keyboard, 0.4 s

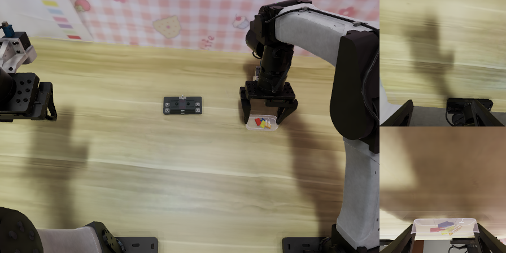R 177 605 262, -2 88 -48, 100 -1 -5, 76. L -285 432 194, -1 100 0, 100 1 0, 76. Camera 622, 0 93 37, 100 0 0

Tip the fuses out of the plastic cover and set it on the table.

R> d1 r10 q1 x6
